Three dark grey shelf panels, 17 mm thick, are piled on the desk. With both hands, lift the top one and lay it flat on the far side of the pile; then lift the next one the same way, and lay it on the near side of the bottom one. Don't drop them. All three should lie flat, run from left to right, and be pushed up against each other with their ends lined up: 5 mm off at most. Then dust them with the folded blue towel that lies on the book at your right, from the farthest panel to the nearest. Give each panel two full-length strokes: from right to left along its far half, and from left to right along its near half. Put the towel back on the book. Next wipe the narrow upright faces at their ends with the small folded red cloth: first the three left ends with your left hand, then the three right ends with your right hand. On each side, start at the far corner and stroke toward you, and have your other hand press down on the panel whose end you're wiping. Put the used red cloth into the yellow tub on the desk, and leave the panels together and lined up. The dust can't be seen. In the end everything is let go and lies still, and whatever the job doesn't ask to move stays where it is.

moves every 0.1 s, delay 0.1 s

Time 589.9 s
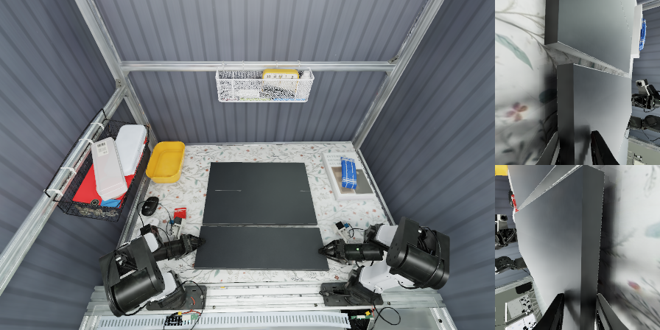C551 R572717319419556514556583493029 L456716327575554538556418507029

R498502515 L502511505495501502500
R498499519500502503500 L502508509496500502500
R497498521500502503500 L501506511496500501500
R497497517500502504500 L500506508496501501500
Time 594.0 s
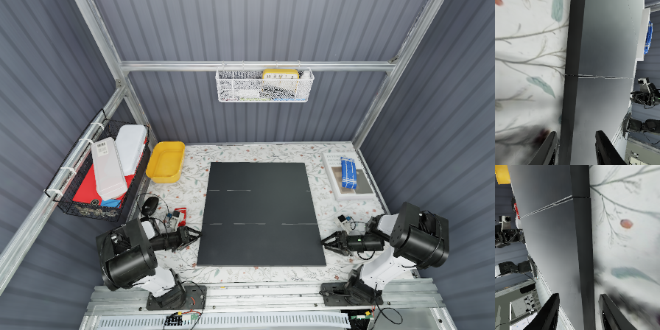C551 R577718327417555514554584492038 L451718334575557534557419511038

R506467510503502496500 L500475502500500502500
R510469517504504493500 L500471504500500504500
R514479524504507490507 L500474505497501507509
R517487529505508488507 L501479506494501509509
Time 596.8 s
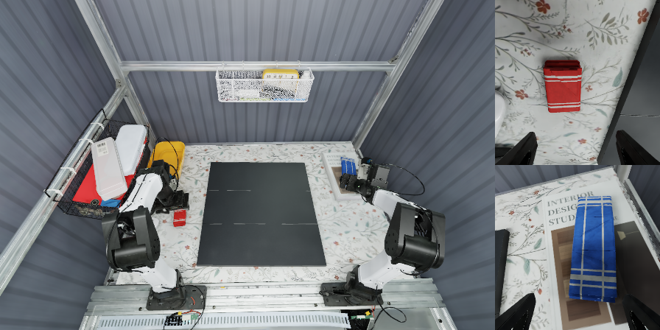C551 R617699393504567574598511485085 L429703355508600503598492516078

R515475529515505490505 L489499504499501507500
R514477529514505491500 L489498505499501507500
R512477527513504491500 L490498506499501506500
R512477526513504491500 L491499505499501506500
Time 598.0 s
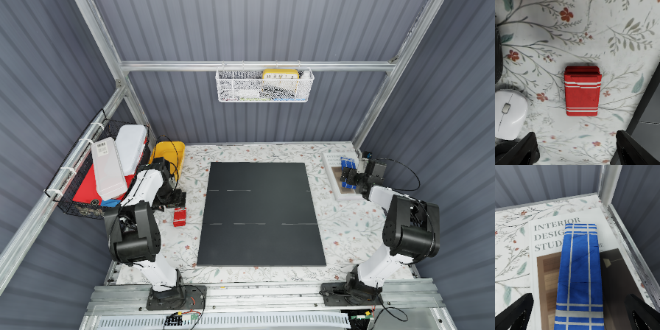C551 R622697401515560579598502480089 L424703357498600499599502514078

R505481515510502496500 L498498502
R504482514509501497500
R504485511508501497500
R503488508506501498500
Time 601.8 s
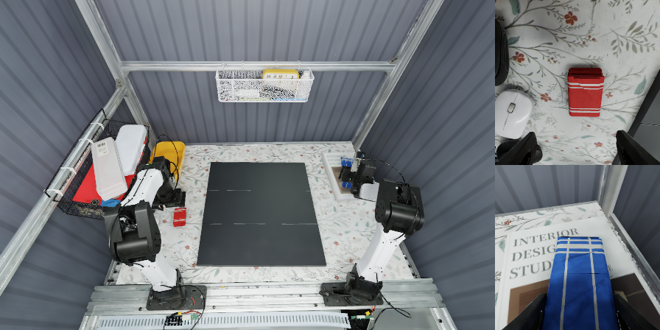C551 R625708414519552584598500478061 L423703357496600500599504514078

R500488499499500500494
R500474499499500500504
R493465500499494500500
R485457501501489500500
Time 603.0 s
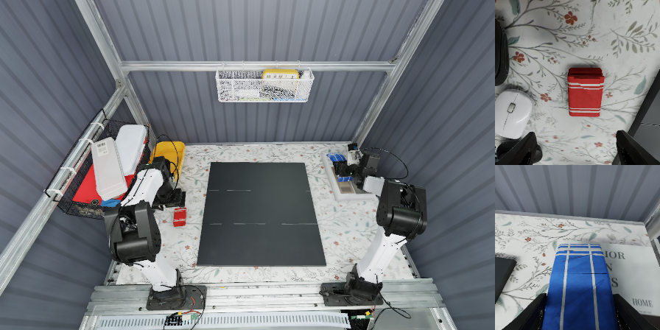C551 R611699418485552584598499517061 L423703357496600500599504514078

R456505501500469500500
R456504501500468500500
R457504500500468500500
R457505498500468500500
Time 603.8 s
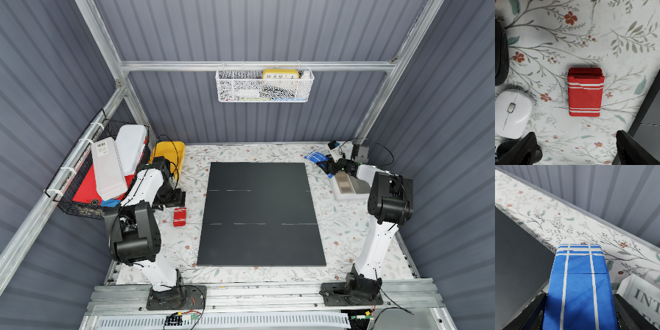C551 R590702425445552565575497566061 L423703357496600500599504514078

R468506488497476503500
R470506486497478503500
R472506484496480503500
R473504489497480503500
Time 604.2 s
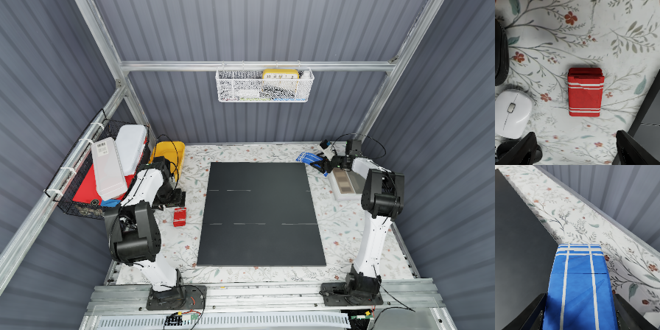C551 R582704426433553552559496580061 L423703357496600500599504514078

R478503487497484504500
R480503485496486504500
R483503485496487504500
R483501489496487504500
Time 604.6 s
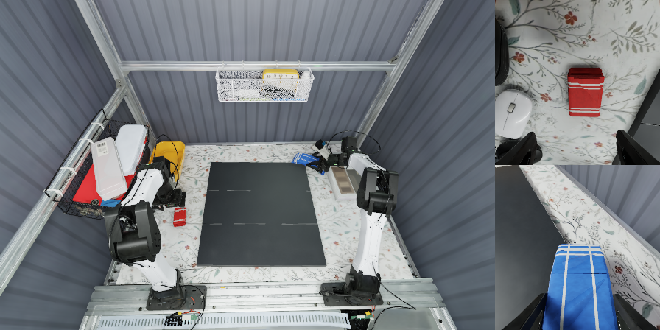C551 R578705426427554543549495587061 L423703357496600500599504514078

R482501489496487504500
R482502487496488505500
R481503485495488505500
R484502486495490505500
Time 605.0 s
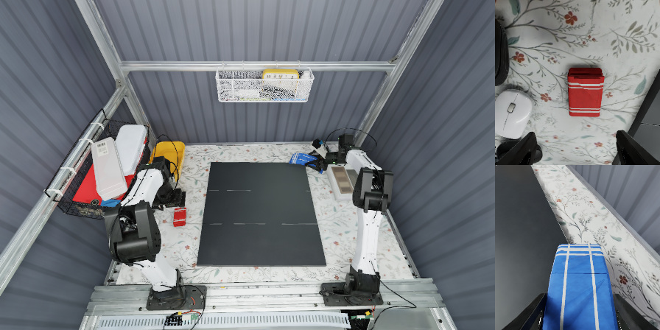C551 R575706427424554537540495591061 L423703357496600500599504514078

R487500487496492505500
R490499486496495505500
R492498487496496505500
R493497488496496505500
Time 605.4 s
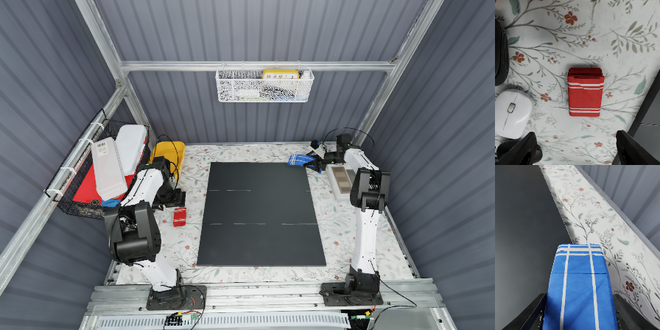C551 R573706427423554533536495593061 L423703357496600500599504514078

R493498488496496505500
R493498490497497505500
R495498494498498503500
R497499497
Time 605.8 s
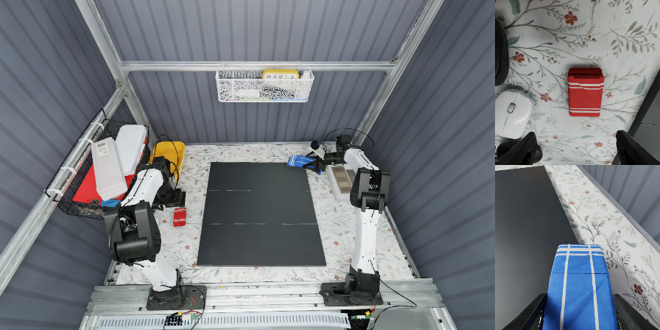C551 R572706425420553530534498594061 L423703357496600500599504514078

R498500498
hold
hold
hold
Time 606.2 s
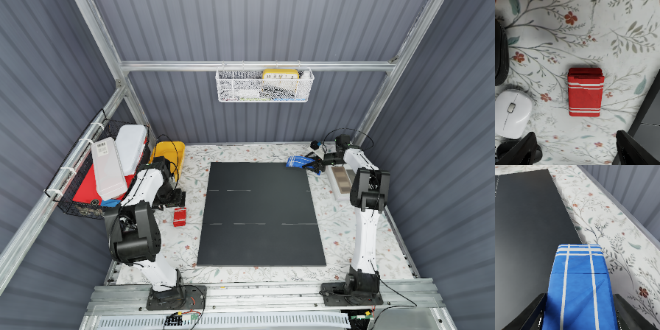C551 R571706424419552528533500594061 L423703357496600500599504514078

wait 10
R501507501
R501514501
R501520500
R501523499
R500525498
R500527498
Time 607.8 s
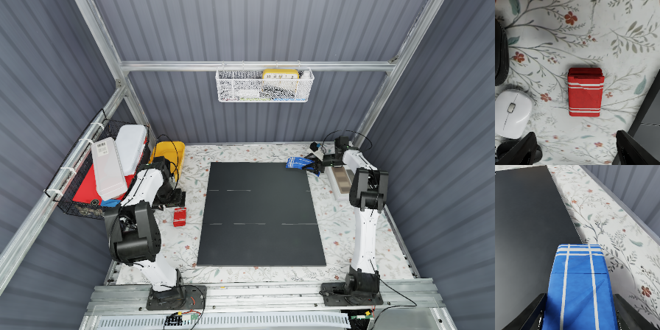C551 R571709424419552529533499594061 L423703357496600500599504514078

R485521498
R470514498
R458508498
R466501499
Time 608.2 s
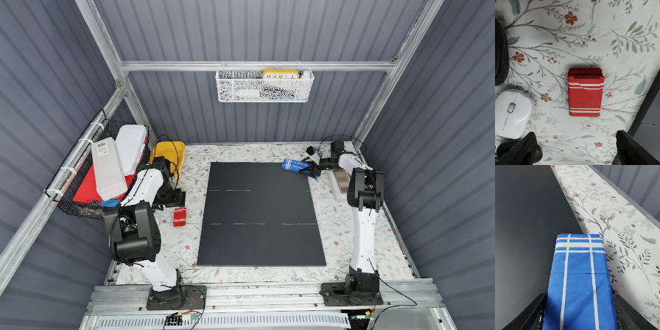C551 R566715424419551528532499595061 L423703357496600500599504514078

R466499499
R467500499499502498500
R462502499499503497500
R471501499499503497500
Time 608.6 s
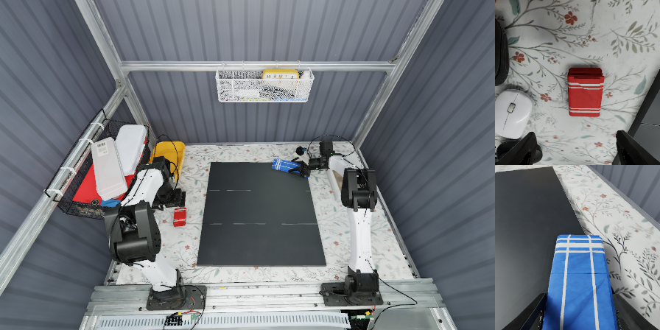C551 R554715424417549526530499595061 L423703357496600500599504514078

R469501499498503497500
R468501499498504497500
R464502500498504496500
R471502499499504496500
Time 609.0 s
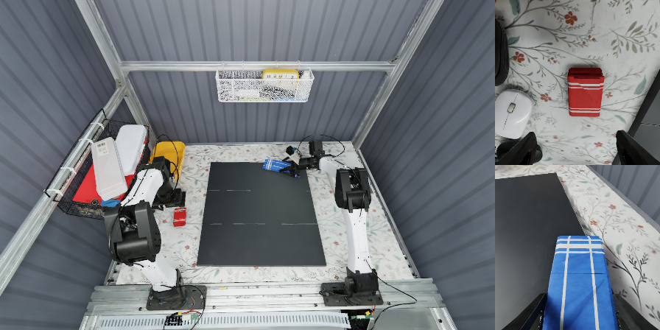C551 R542715424417549526529500596061 L423703357496600500599504514078

R470502499499504497500
R469502500499505497500
R465503501499505497500
R472503501499505497500
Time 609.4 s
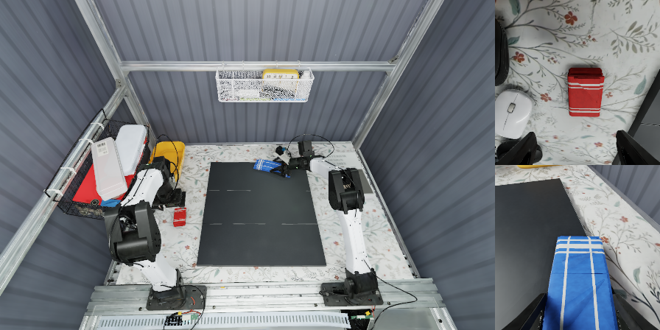C551 R530714424417550526529499596061 L423703357496600500599504514078

R470503502499506498500
R469503505499508498500
R464503507500509499500
R472504506500507499500
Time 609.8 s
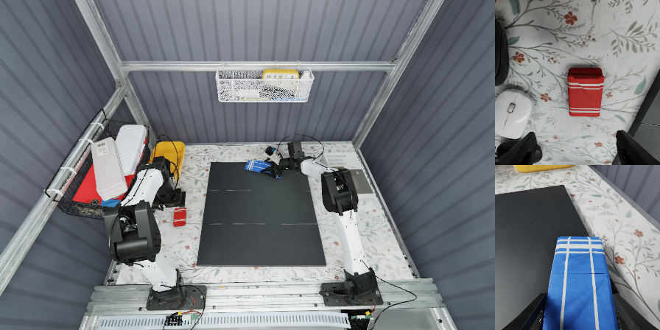C551 R519714422418551527531500595061 L423703357496600500599504514078

R470505507500509499500
R471504509500511499500
R465504510501513499500
R472504509501511500500
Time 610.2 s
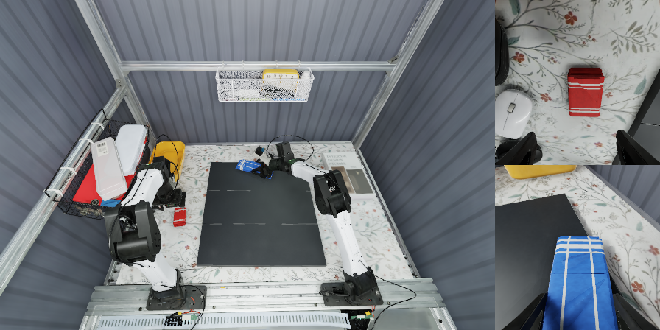C551 R507714422419551530535500594061 L423703357496600500599504514078

R470504508501512500500
R470504509500513500500
R466503510501515500500
R473504508501513500500
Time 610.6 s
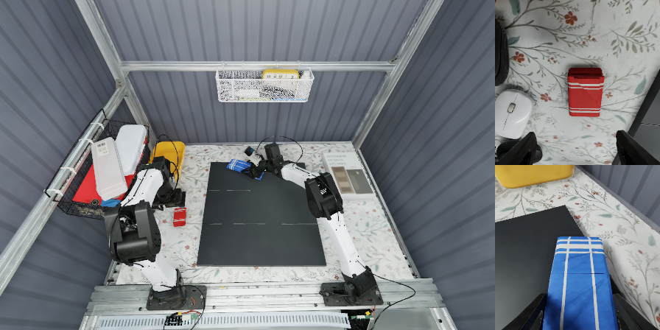C551 R495714422422551536542500591061 L423703357496600500599504514078

R472504505501513501500
R471503507501514501500
R466503507501515501500
R474504506501513501500
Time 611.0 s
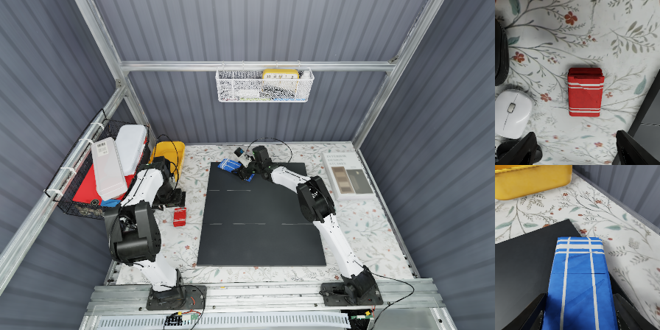C551 R484714422424550542549500587061 L423703357496600500599504514078

R473504502501513501500
R473503502501514501500
R468503502502516502500
R477504501501513501500
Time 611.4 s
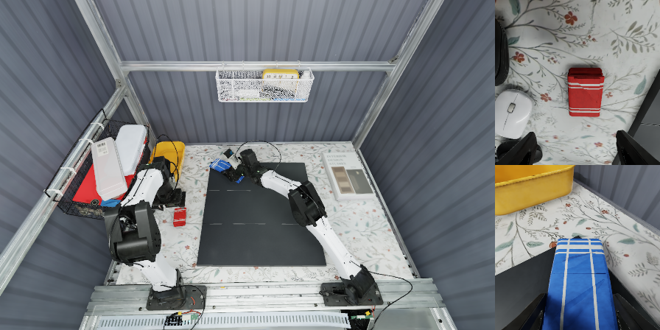C551 R472713420427548549556500583061 L423703357496600500599504514078

R476504496500512501500
R477504494500511500500
R473504494500511500500
R479505480500503499500
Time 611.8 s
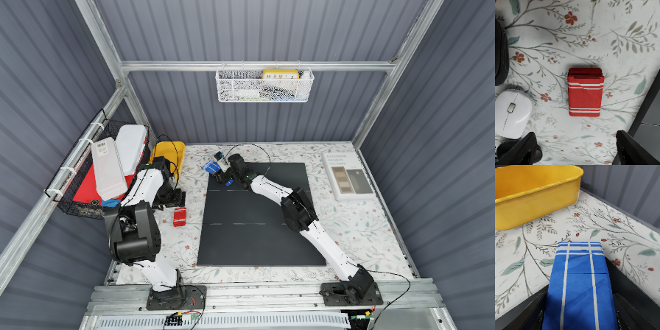C551 R461713417430546554561500579061 L423703357496600500599504514078

R488507469499495497500
R498506469498492496500
R515504472498488495500
R527504473498485496500
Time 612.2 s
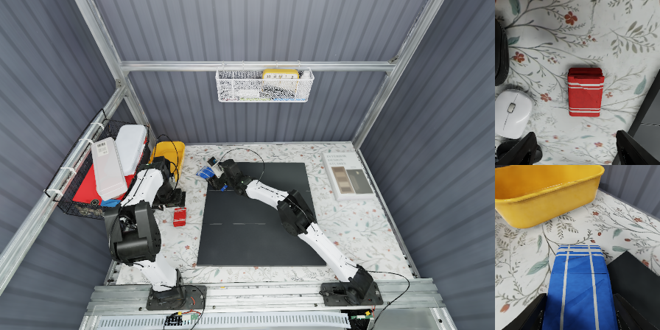C551 R456715409428547551558500582061 L423703357496600500599504514078

R528503479499486496500
R535502490500488497500
R544504499500491497500
R553504501500492497500
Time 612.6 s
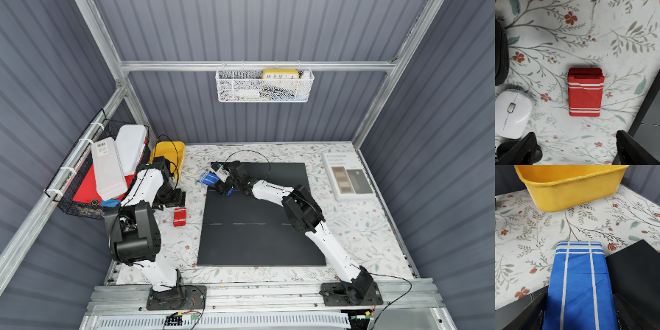C551 R462715401422549538544500590061 L423703357496600500599504514078

R544502504500495497500
R544504504500495497500
R545504502500494497500
R552504499500493497500
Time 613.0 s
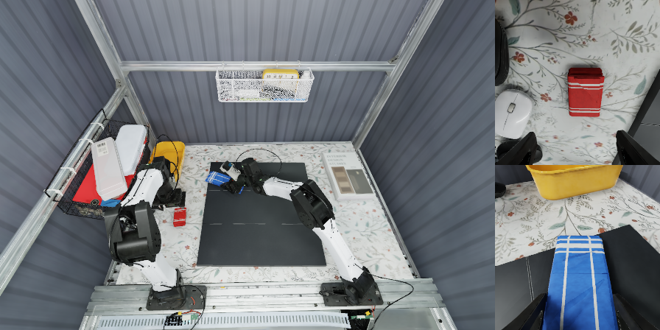C551 R473715402419549531536500593061 L423703357496600500599504514078

R544503501500496497500
R546504501500496497500
R546504499500494497500
R552504497499493496500
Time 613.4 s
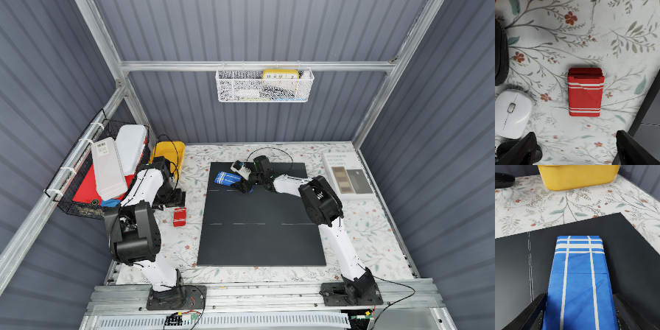C551 R485715402416549526529500596061 L423703357496600500599504514078

R544504498499495496500
R546505497499495496500
R546505494499494496500
R551505493499493496500
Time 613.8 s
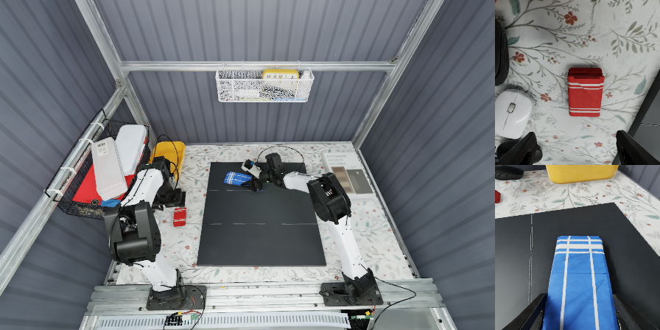C551 R497714403415548520523500597061 L423703357496600500599504514078

R544505495499496496500
R546505494499497495500
R546505492499497496500
R552504492499496496500
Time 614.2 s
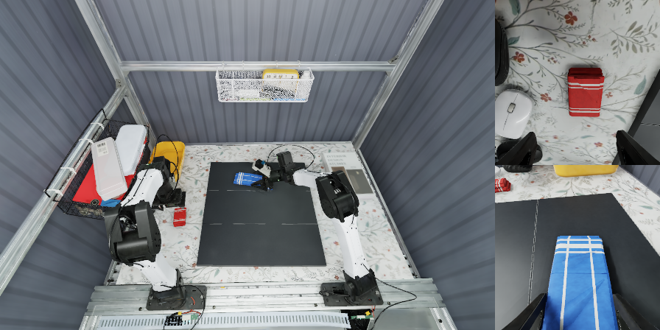C551 R508714403414549515517499599061 L423703357496600500599504514078

R544505493499498496500
R545505494499499496500
R545505491499499496500
R551504491499499496500
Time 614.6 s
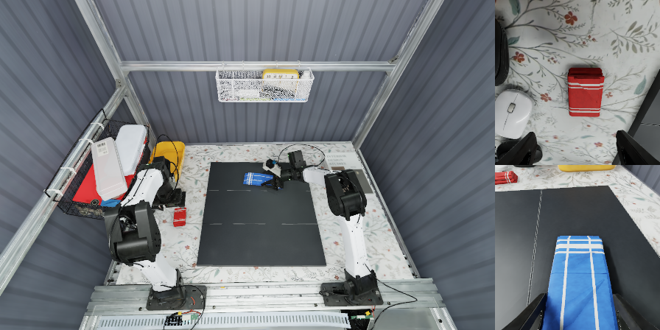C551 R520714404413548513514499599061 L423703357496600500599504514078

R544504492498500496500
R545504493499500496500
R545504491499500496500
R550503491499500496500
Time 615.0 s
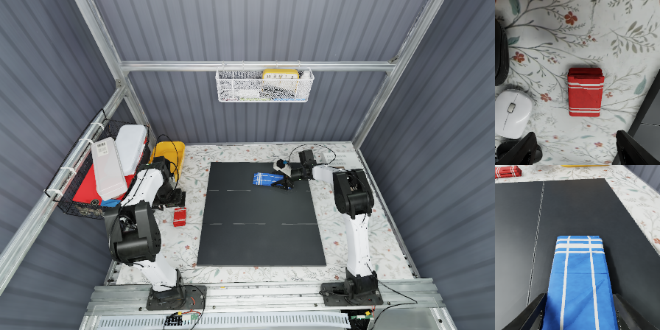C551 R532715403413548512513499599061 L423703357496600500599504514078

R543503493499501495500
R544503494499501495500
R545503493499500495500
R551503493499500495500
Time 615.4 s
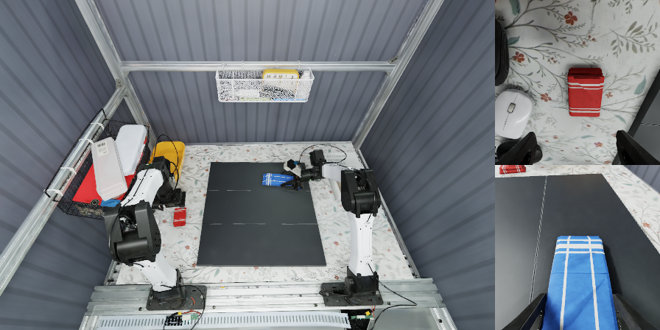C551 R543714403413548512513499599061 L423703357496600500599504514078

R543505493499500495500
R541507492498500496500
R540509491497499497500
R543508491497498498500
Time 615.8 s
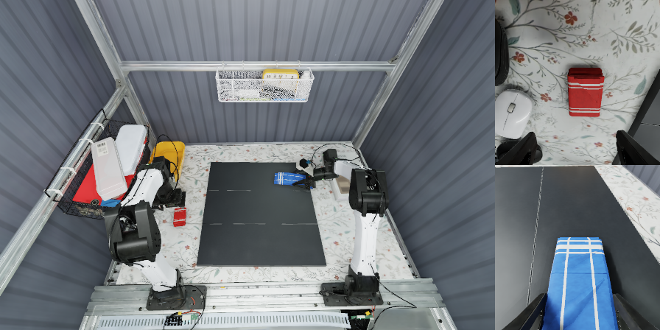C551 R557714404415550514514497599061 L423703357496600500599504514078

R535508490497498498500
R530508474496499499500
R520507459495498499500
R515506454495497499500
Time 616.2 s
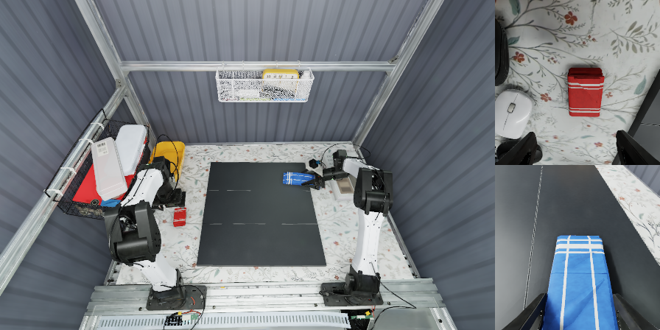C551 R567715403415550514514496599061 L423703357496600500599504514078

R511502450496497497500
R507503446496498496500
R504504441496498496500
R504503458498498496500
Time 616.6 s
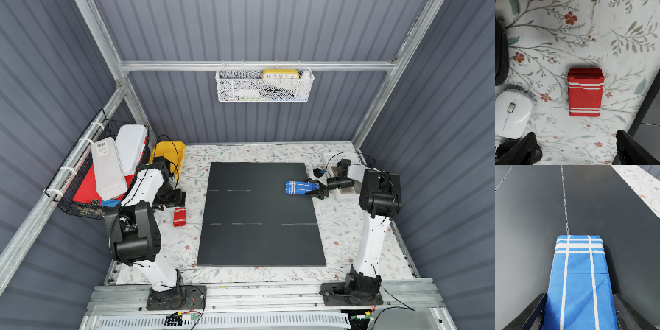C551 R569715389413549511512499599061 L423703357496600500599504514078

R490503476500499496500
R476504486500499496500
R464503487499500496500
R470502491499500496500
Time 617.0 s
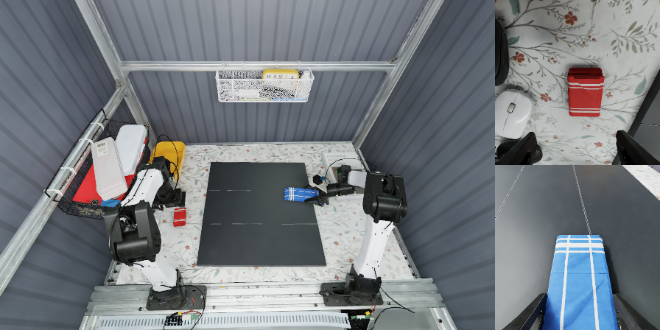C551 R565715382413549510511498599061 L423703357496600500599504514078

R470503496499501497500
R471503499499502497500
R464502498499502496500
R471501498499502496500
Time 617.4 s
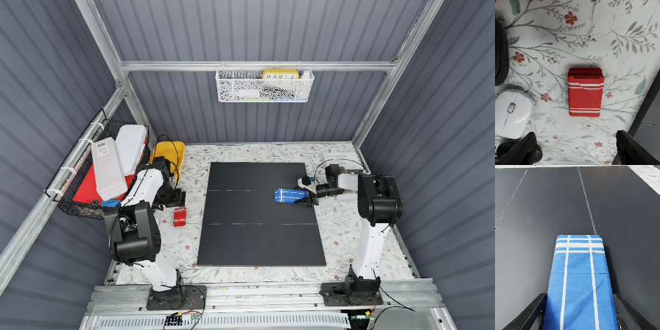C551 R553715381413549508508499600061 L423703357496600500599504514078

R471502499499503496500
R471503500499504496500
R464503500500504496500
R471502499500503496500
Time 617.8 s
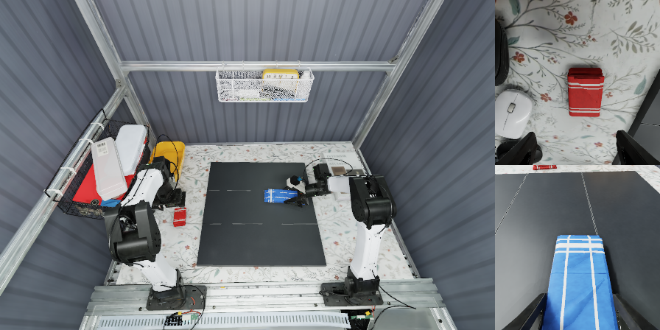C551 R541715381413549506507499600061 L423703357496600500599504514078

R472502500500504496500
R472502502500505496500
R465503500500504496500
R473504499499504497500
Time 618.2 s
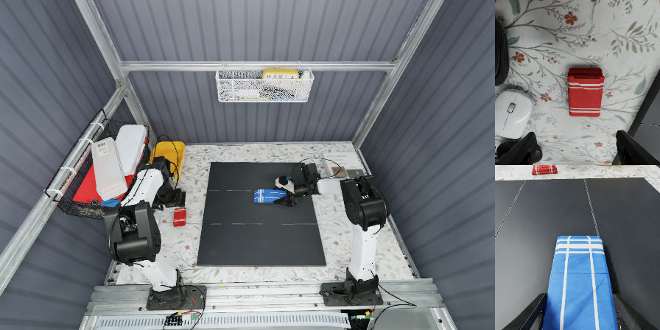C551 R529714380413549506506499600061 L423703357496600500599504514078

R473504501499505497500
R471505504499505497500
R464506504500505497500
R471505504500504498500
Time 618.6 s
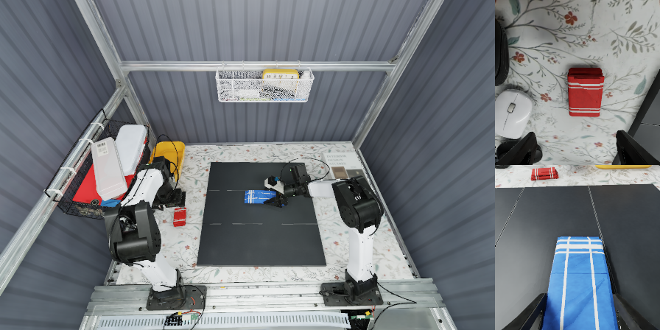C551 R518714379414550505506500600061 L423703357496600500599504514078

R471505506500505498500
R470505508500506498500
R463505508500505498500
R471505505500505498500
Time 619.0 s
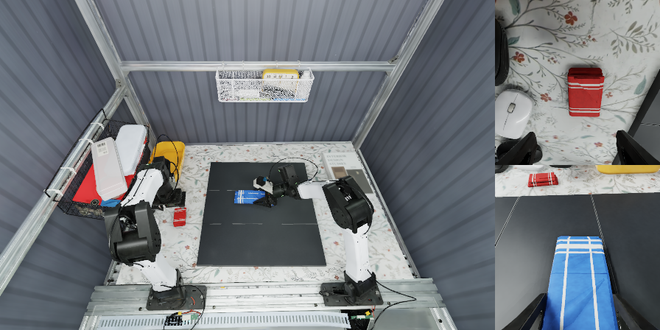C551 R506714379414550505506500600061 L423703357496600500599504514078

R471505505500505498500
R470505507500506498500
R463504508500505498500
R472505506500505498500
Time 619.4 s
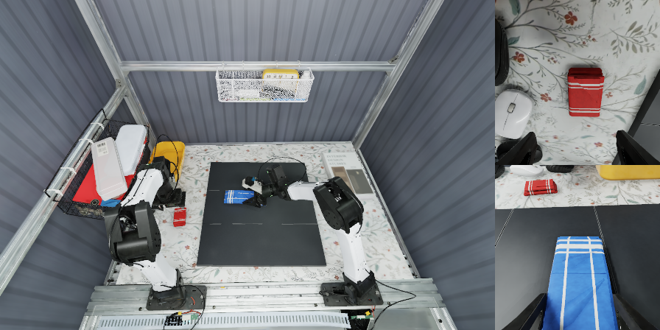C551 R495714379414550505506500600061 L423703357496600500599504514078

R472505505500505498500
R470505506500506498500
R462505507500506498500
R471505505500505498500
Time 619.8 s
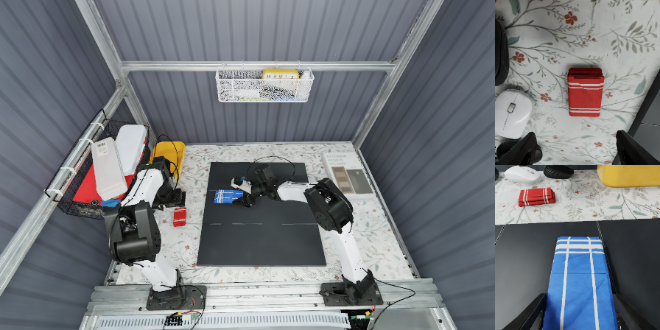C551 R483714380414550506506499600061 L423703357496600500599504514078

R472506504500505498500
R471506506499505497500
R466505508500505498500
R473506505500505498500
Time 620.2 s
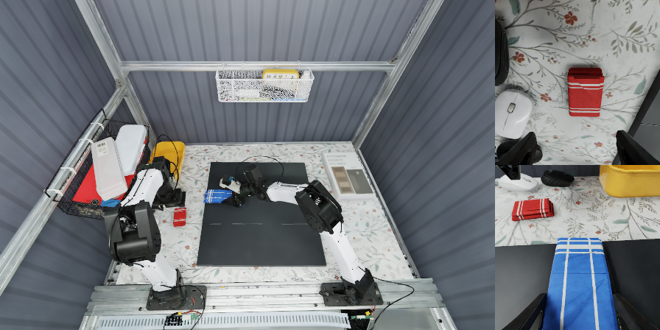C551 R471713380414550506507499600061 L423703357496600500599504514078

R478506503499505497500
R483506505499505497500
R483506507499505497500
R486506505500505498500
